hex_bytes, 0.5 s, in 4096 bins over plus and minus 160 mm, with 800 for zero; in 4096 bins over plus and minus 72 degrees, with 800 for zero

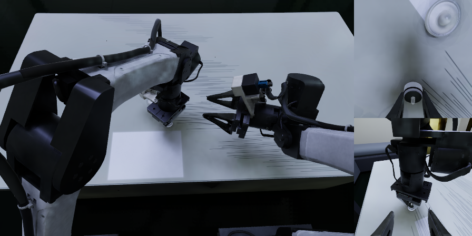R 90 415 250, -94 15 29, 30 2 95, 45. L -12 535 278, -2 100 -3, 64 3 77, 24. Camera 561, 2 88 47, 100 -3 0

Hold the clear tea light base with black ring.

7FF81695B7F887A7FF81B81A7E23A98087FF68FCB6
